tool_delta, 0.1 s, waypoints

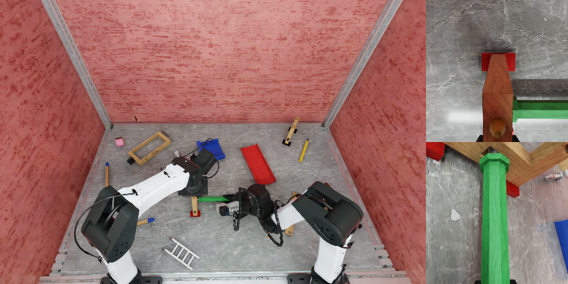R 62 856 405, -71 50 49, -2 -72 70, 19. L -63 787 405, -1 97 26, 100 0 3, 16. Camera 885, 1 77 64, 100 -1 0

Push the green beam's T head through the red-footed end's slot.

R506500506501500501481 L499501499499500500484
